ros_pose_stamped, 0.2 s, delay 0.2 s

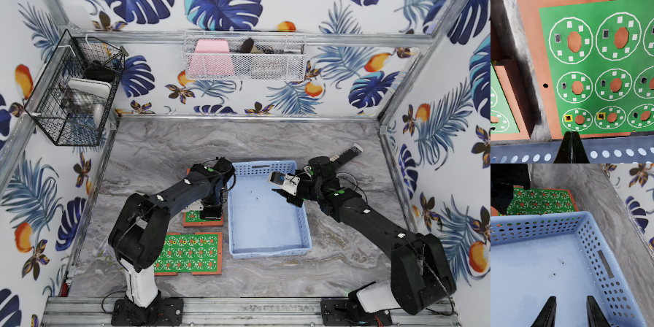R 346 -78 158, 45 68 -58, 89 -30 34, 29. L 294 128 53, 0 -1 -100, 100 -4 0, 2. Camera -110 43 981, 55 -2 -84, 0 -100 2
right_pose: {position: {x: 0.3464, y: -0.0785, z: 0.1578}, orientation: {x: -0.675, y: -0.579, z: -0.439, w: 0.126}}
right_gripper: {position: 0.0291}
left_pose: {position: {x: 0.2942, y: 0.1277, z: 0.0526}, orientation: {x: 0.723, y: 0.691, z: -0.004, w: 0.006}}
left_gripper: {position: 0.0020}

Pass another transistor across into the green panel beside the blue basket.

right_pose: {position: {x: 0.3465, y: -0.0784, z: 0.1580}, orientation: {x: -0.675, y: -0.579, z: -0.440, w: 0.126}}
right_gripper: {position: 0.0305}
left_pose: {position: {x: 0.2922, y: 0.1308, z: 0.0507}, orientation: {x: 0.722, y: 0.692, z: 0.001, w: -0.002}}
left_gripper: {position: 0.0000}
